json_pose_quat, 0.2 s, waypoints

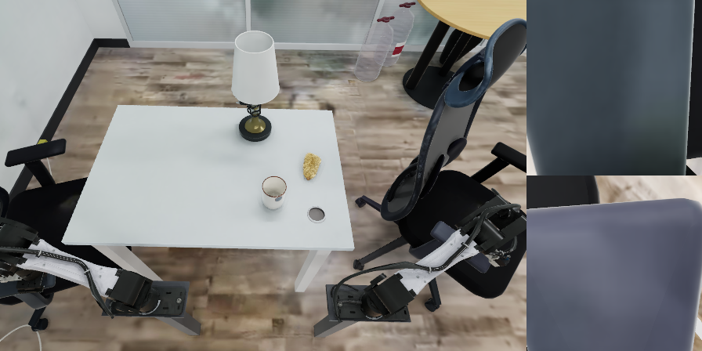R 222 -749 -157, -15 -17 -97, -67 74 -2, 67. L 90 745 -163, -3 24 -97, 99 16 2, 68. Camera -155 3 883, 55 -1 -83, 2 -100 2
{"right": {"position": [0.222, -0.749, -0.157], "rotation": [0.102, 0.356, -0.928, 0.050], "gripper": 0.067}, "left": {"position": [0.090, 0.745, -0.163], "rotation": [0.090, -0.641, -0.757, -0.086], "gripper": 0.068}}

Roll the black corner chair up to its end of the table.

{"right": {"position": [0.223, -0.751, -0.152], "rotation": [0.099, 0.251, -0.961, 0.059], "gripper": 0.025}, "left": {"position": [0.133, 0.736, -0.163], "rotation": [0.068, -0.692, -0.712, -0.098], "gripper": 0.028}}
